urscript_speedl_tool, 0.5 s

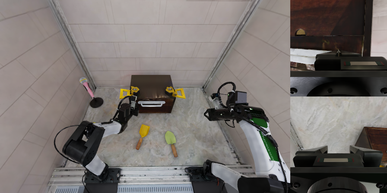R 393 566 336, -9 86 50, -99 -4 -11, 47. L -63 663 479, 37 31 88, -92 1 38, 0. Camera 811, 0 77 64, 100 0 0

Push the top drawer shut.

speedl(in_tool([0.000, -0.001, 0.000, 0.00, -0.01, 0.01]), a=5) # right
rq_move(122) # right
speedl(in_tool([0.000, 0.000, 0.000, 0.00, 0.00, 0.00]), a=5) # left
rq_move(255) # left
